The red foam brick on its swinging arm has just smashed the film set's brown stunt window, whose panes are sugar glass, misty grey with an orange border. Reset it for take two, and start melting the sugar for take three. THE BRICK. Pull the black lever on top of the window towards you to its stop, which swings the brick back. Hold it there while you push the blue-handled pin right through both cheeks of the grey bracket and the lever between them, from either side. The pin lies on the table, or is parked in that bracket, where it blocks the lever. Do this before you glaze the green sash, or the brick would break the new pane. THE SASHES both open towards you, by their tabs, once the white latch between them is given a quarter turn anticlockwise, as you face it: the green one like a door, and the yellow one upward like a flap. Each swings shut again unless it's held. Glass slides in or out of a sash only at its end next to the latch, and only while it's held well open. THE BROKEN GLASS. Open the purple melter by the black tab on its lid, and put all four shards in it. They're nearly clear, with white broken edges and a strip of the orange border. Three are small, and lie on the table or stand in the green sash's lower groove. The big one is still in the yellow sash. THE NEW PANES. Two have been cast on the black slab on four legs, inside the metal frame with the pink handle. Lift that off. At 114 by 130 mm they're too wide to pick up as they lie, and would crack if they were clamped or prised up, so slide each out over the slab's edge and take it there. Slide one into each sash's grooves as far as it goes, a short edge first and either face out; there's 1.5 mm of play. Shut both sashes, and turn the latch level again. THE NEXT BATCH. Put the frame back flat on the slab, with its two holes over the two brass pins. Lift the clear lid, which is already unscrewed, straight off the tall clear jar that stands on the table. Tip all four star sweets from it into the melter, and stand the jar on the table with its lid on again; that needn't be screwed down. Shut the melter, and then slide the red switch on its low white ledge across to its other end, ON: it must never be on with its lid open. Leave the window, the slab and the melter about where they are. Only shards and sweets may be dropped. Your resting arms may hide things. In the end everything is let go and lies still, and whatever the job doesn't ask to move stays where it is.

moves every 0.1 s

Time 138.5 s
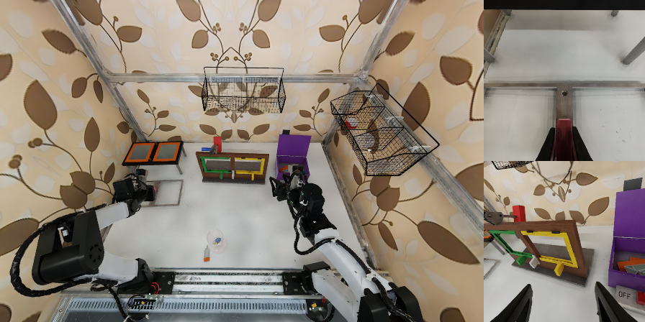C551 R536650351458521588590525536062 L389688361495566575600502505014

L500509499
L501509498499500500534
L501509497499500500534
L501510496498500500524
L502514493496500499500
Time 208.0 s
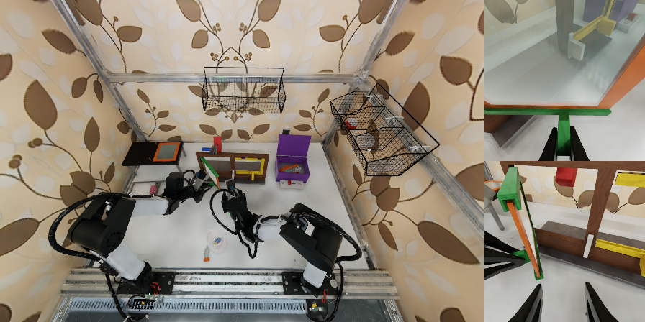C551 R486674352470527591595498532041 L464685362567548556564501423011

R545507523500519501500 L512500512499479500500
R545508523500519501500 L511500512500479500500
R545510522500519501500 L511500513500479500500
R546513521500519500500 L511500514500479499500
R545516520499518499500 L511500515500479499500
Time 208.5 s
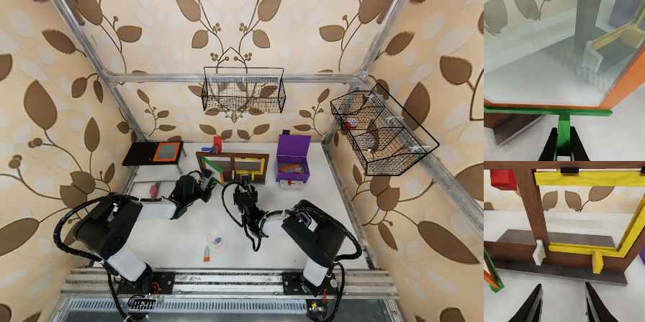C551 R503675360491526596600500509041 L468685365552549570580502439011

R541518519498517499500 L510500515500480498500
R533519515498513498500 L508500514501484498500
R520517509498508498500 L509500516501480498500
R510514504498504498500 L511500520501476498500
R506512502498502498500 L509500517501479498500
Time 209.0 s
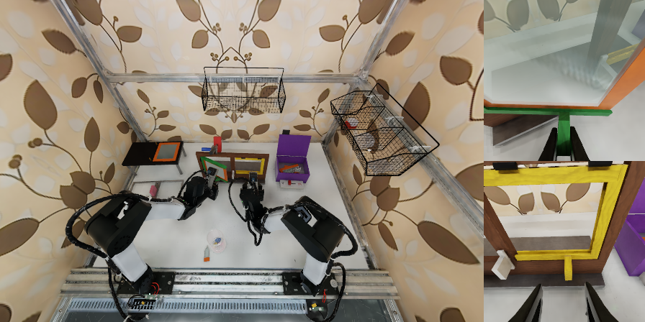C551 R512677364502525597600501497041 L471685368536549579590502457011

R505512502498502498500 L507500518500479499500
R505513502498502498500 L505500517500480499500
R505512502498502498500 L506500517500479499500
R505513502497502497500 L504500514500484499500
R504514502497501497500 L503500513501485499500
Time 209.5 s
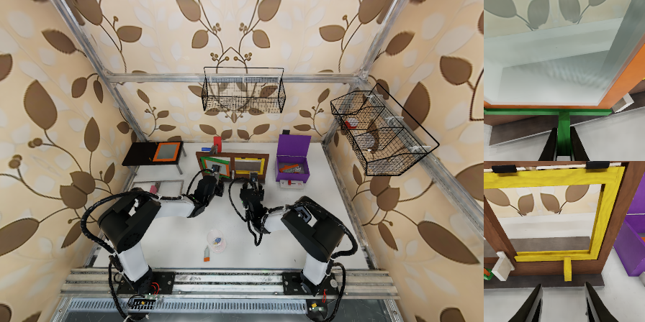C551 R512676364503525597600502497041 L473685372522549585596502474011

R504514502497501497500 L503500513501485499500
R504514502497501497500 L503500515501483499500
R504513502497501497500 L503500515501483499500
R504514502497501497500 L502500514501485499500
R504512501497501497500 L501500511501489499527
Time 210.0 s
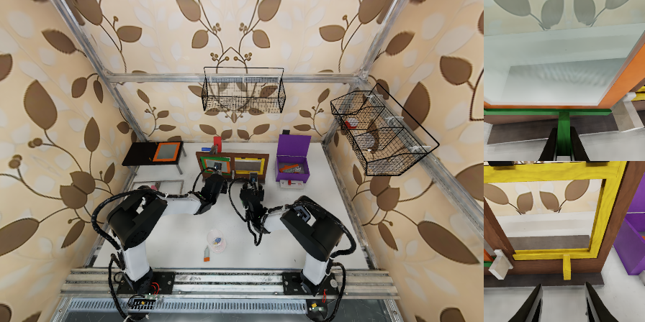C551 R512677364503525597600501497041 L474685375510549587599503487016

R503510501498501498500 L500500508501492499527
R503509501498501498500 L500499507502493499517
R503509501498501498500 L501497508502493498500
R503509501498501498500 L502496509503494497500
R503509501498501498500 L502496509503494496500
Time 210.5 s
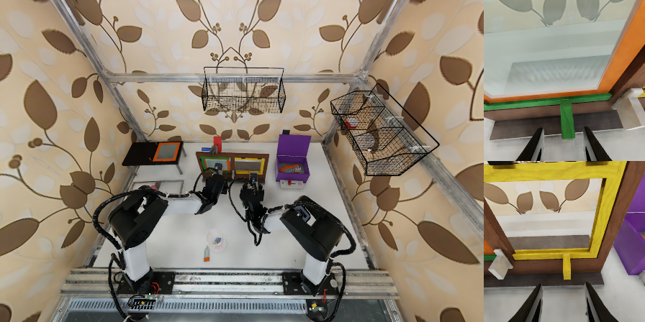C551 R512678364503526597600501497041 L473686374508551586599505488037

R503509501498501498500 L502495510503494496500
R503508501 L502495510503494496500
R503505501 L502495510503494496500
R502502501 L503495510504494496500
L503495510504494496500
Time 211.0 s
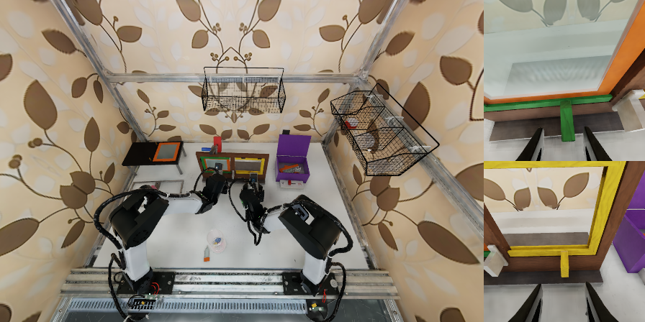C551 R513680364504527596600499496041 L473686375507551586599505488037

L502495508503494496500
L502493507503495496500
L502493507503495496500
L502494506503496496500
L502494506503496496500
L502495506503496496500
L502494506503496496500
L502494506503496496500
L502495506503496496500
L502494506503496496500
L502495506503496496500
L502494506503496496500
L502494506503496496500
L502494506503496496500
L502495506503496496500
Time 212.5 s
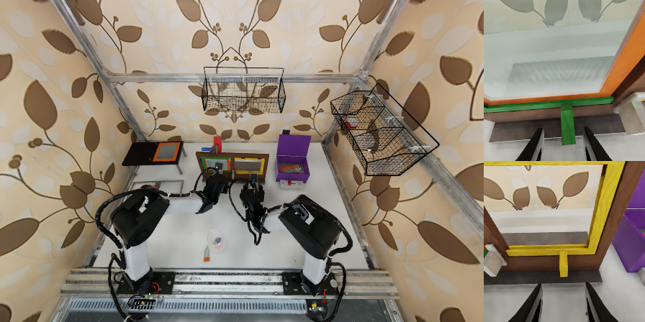C551 R513680364504527596600499496041 L473686375506550586599505489037

L502495506503496496500
L502495506503496496500
L503494505503496496500
L503494505503497496500
L503494505503497496500
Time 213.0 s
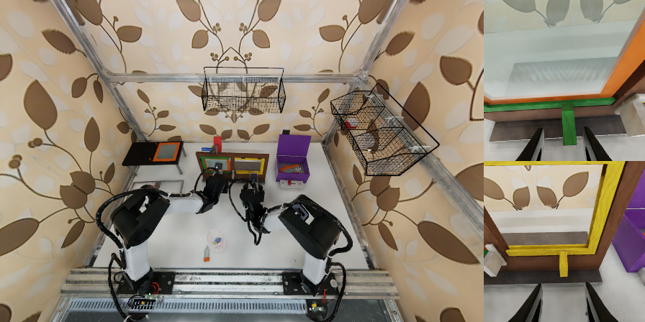C551 R513680364504527596600499496041 L473686376506550586599505491037

L503495505503497497500
L503494505503497496500
L502488492503497497500
L501481479503497497500
L500481478502497497500
L485472475501496497500
L471466476500495498500
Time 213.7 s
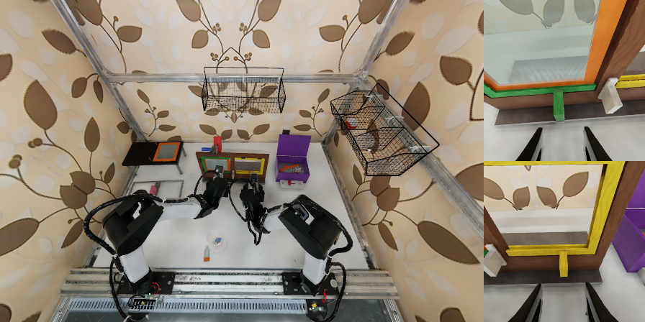C551 R513680364504527596600499496041 L474682368507550586599505489037

L460468477497494500500
L457469482496494501500
L455476488495494502500
L452486494493494503500
L453491498491496503500
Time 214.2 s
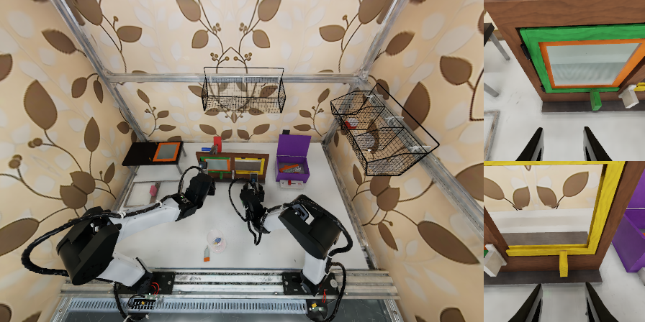C551 R513680364504527596600499496041 L459669364501552585600505496037

L455492502491497503500
L458490507491499502500
L462486513493500500500
L465481519495500499500
L468481523496501498500
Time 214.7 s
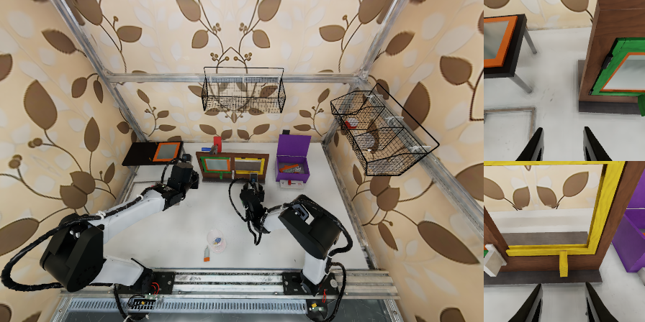C551 R513680364504527596600499496041 L440667368495561579600508501037

L470482525496501498500
L471486528496502498500
L473492531495502499500
L474498531495502499500
L475498532495502499500
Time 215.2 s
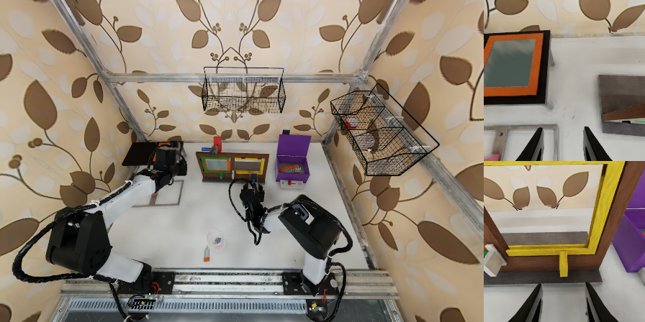C551 R513680364504527596600499496041 L427662380494565576600507502037

L485498522497502498500
L485496525498502498500
L484497528498501498500
L478496536498500498500
L482497527
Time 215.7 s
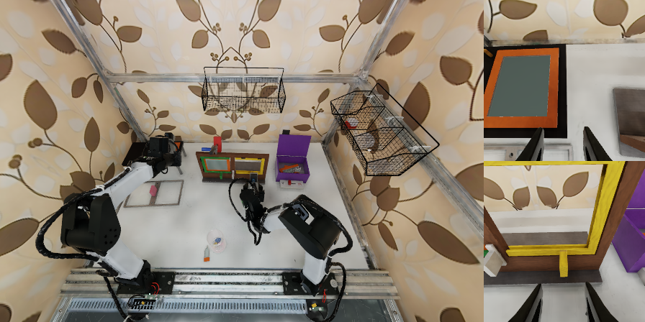C551 R513680364504527596600499496041 L418662392494567574600506503037

L484499526498500498500
L485500529498501497500
L481499538498501497500
L476501541498499497500
L478503540497500497500
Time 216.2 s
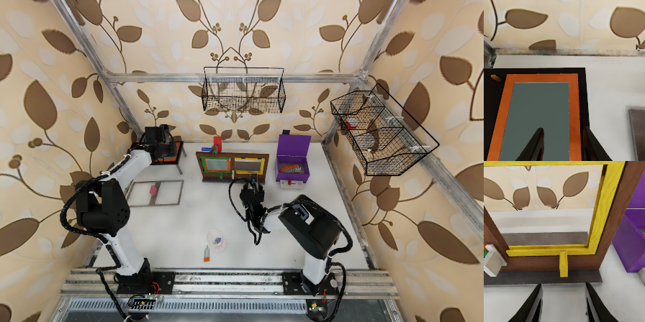C551 R513680364504527596600499496041 L410662405494569572600505504037

L482504537498500497500
L488504525498501498500
L490505519498500498500
L491503518498500498500
L490501520
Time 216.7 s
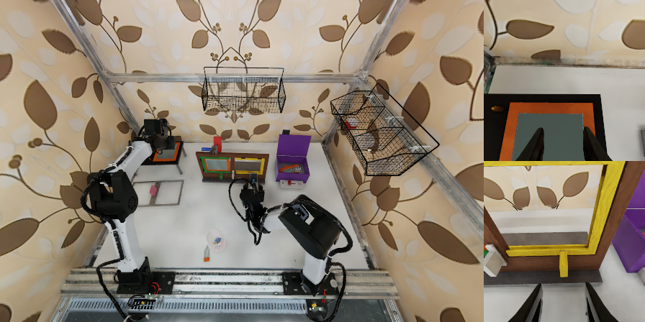C551 R513680364504527596600499496041 L406663416495570571600504504037

L490503518
L490505513498500498500
L492504511
L493504510
L494503509
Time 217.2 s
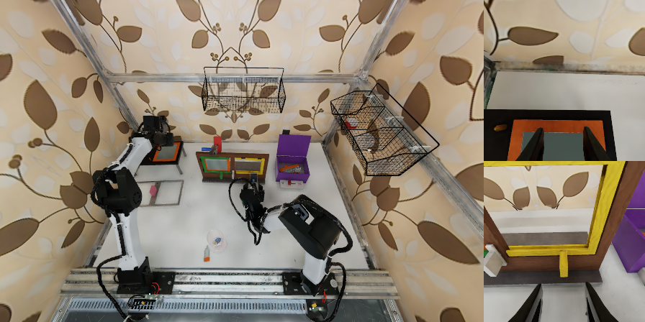C551 R513680364504527596600499496041 L403663421495571571600503504037

L494503510
L493503510499499498500
L494503507
L495504504
L496504502
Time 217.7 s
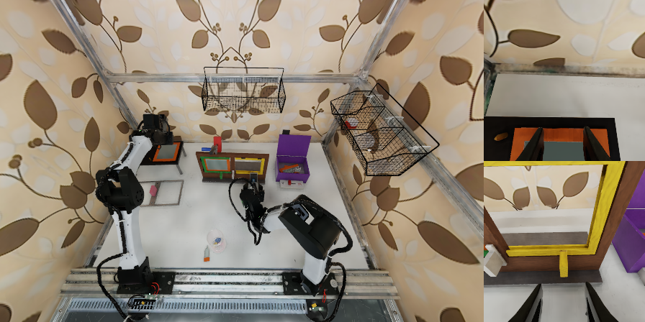C551 R513680364504527596600499496041 L402664423495571570600503504037

L497503503
L497502503
L497502504
L496501504
L497501504
L497501504
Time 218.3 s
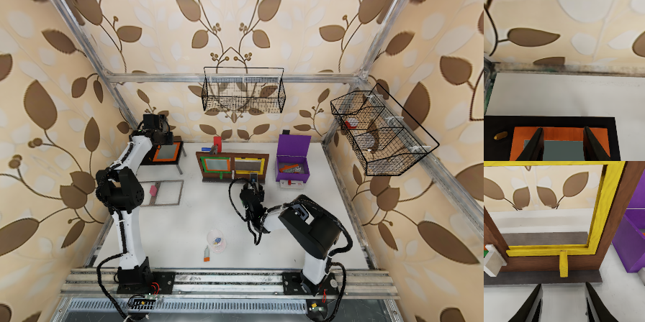C551 R513680364504527596600499496041 L402664423495572569600503504037

L497502504
L497502504
L497501504
L497502504
L497502504
L497501504
L497501504
L497501504
L497502504
L497501504
L497502503
L497501503
L497500503
L497501503
L497500503
L497501503
L496504503
L496507503
L496508503
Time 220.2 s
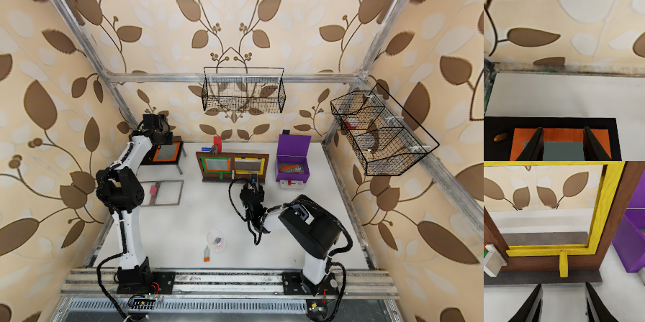C551 R513680364504527596600499496041 L402664423495572570600503504037

L496511503
L496514503
L496515502
L497515502
L497514503
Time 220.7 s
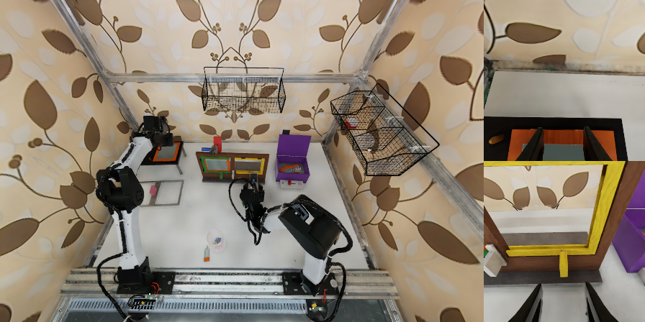C551 R513680364504527596600499496041 L402667423495572569600503504037

L498514503
L498513503
L498514503
L498514503
L498514503
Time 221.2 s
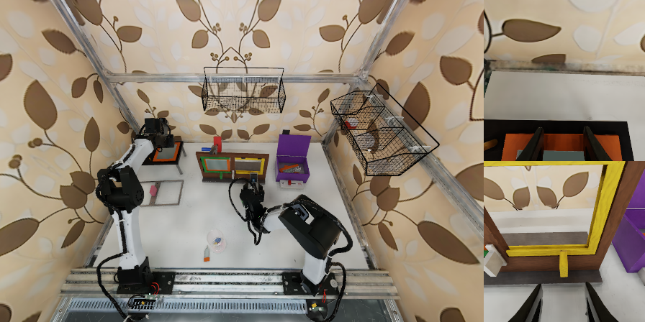C551 R513680364504527596600499496041 L402669424495571570600503504037

L497517501
L498520499
L498523498
L500500500500500500500
L500500500500500500500
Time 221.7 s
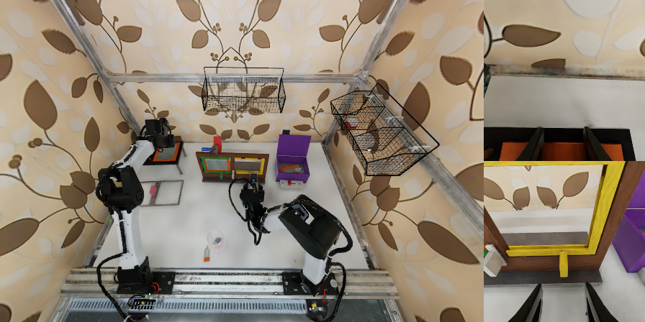C551 R513680364504527596600499496041 L402670425495568573600503504037

hold
hold
L500507497
L500513495
L500515488
L501516479
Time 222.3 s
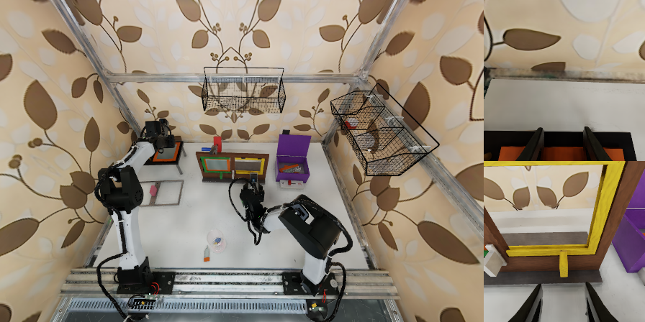C551 R513680364504527596600499496041 L402670425495565576600503504037

L501517470495500500500
L502518466494500500500
L502519465493500500500
L502520465493500500500
L502521464492500500500
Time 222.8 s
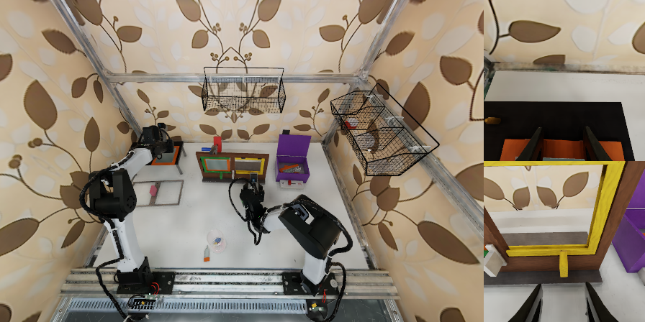C551 R513680364504527596600499496041 L402669417495563577600503504037

L502522463492500499500
L503523462491500499500
L503524462491500499500
L503525469490500499500
L502524476490500499500
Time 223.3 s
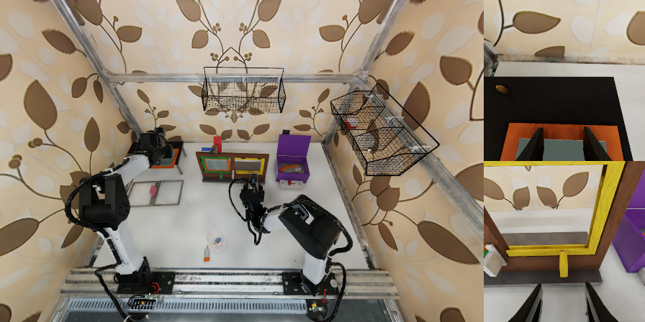C551 R513680364504527596600499496041 L403669409495562578600503504037

L502524482490500500500
L502524483490500500500
L501508485490500500500
L500493487490499500500
L500478490491499500500
L500463495494499500500
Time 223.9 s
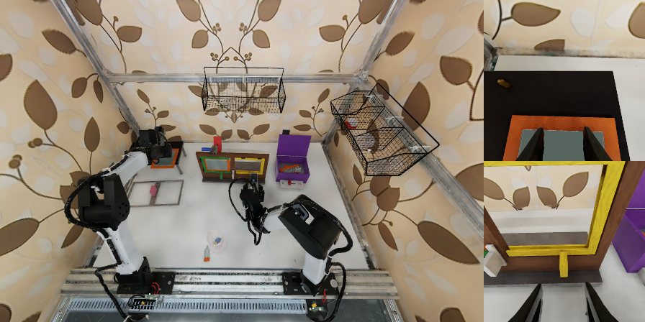C551 R513680364504527596600499496041 L403667408495568573600503504037

L500466498
L500479497
L500496493
L500498494
L500495497
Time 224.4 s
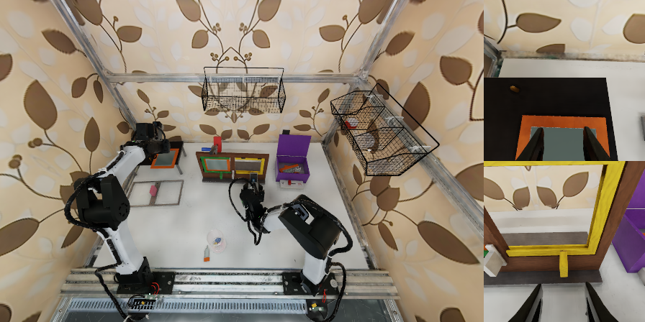C551 R513680364504527596600499496041 L403662407496570572600503504037

L499493498
L499492499
L499492499
L500492500
L500492500
L500492500
L499492500
L499492500
L499492500
L499492500
L499492500
L499492500
L500492500
L500492500
L499493500
L499493500
L499493500
L500493500
L500493500
L500493500
L499495500
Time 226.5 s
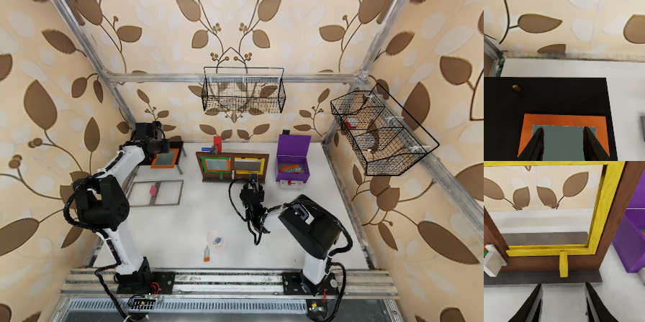C551 R513680364504527596600499496041 L402661407495569572600503504037

L500497500
hold
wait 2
L499503505495500499500
L499506508491500498500
L499509511489500498500
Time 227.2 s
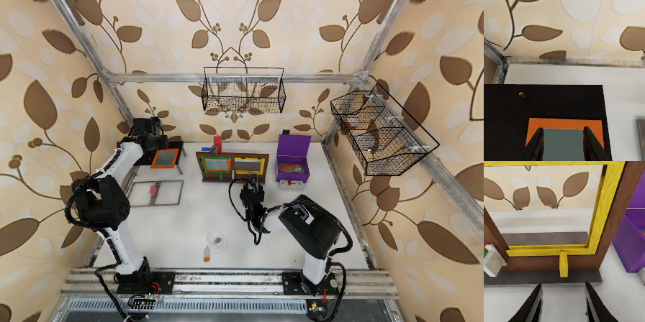C551 R513680364504527596600499496041 L402654410495568573600503504037

L500525506487501498500
L501541500483501498500
L502543499482501498500
L502536502483501498500
L502532503484501497500
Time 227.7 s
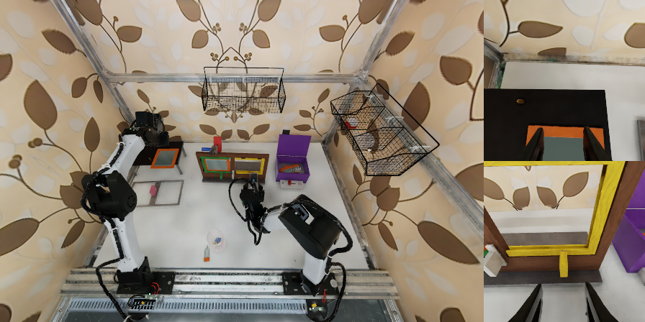C551 R513680364504527596600499496041 L402656413495575566600503504037

L501531501485501497500
L502533497486501497500
L503534494488501498500
L502532494490501498500
L502528497492501498500
